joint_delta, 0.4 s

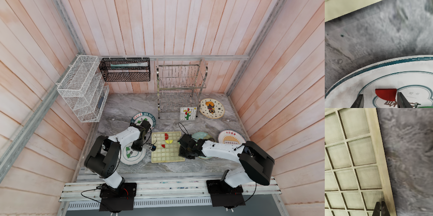R joints 49 86 41 -26 1 62, 193 -84 17, 21 22 -95, -20 -94 -26, 1. L joints -26 94 54 -50 -9 81, 245 210 24, 4 14 -99, -96 30 0, 38. Camera -107 68 892, 62 -3 -78, -3 -100 1

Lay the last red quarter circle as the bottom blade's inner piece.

R497520488471497499501 L500493496494501498501
